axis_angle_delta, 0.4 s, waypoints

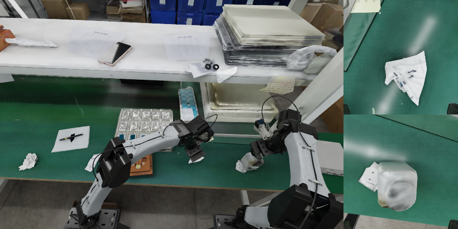R 270 -411 808, 20 -7 -98, 26 -96 12, 92. L 297 -117 738, 19 -31 -93, -88 -48 -2, 92. Camera -69 -8 1466, 62 1 -79, 4 -100 2

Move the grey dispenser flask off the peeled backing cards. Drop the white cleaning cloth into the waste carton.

right position: 0.6 -0.5 -2.4; rotation: 0.30 0.76 -0.57 3.8
left position: 0.8 -2.6 -2.7; rotation: 0.78 0.55 -0.30 3.8
